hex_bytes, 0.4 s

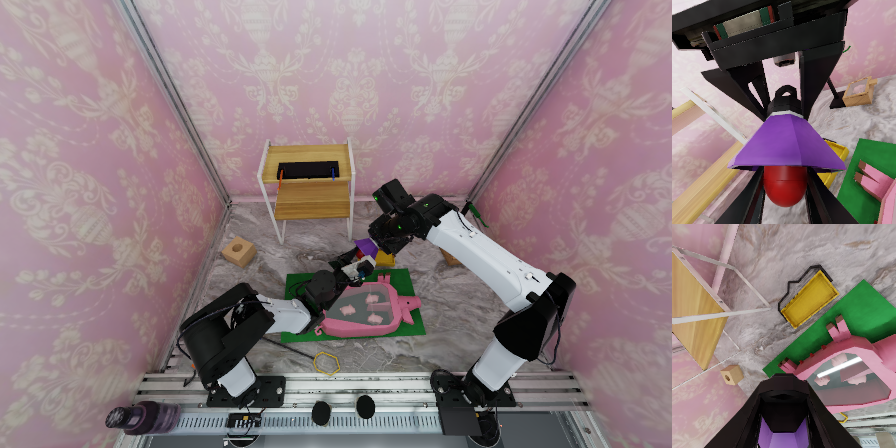R 124 565 401, -22 90 37, 63 42 -65, 40. L 75 596 376, 61 -3 79, 65 58 -49, 36. Camera 797, 0 77 63, 100 0 0

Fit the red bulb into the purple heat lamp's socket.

7F98038008007F2802AF17FA7FE7F67E57F6810747
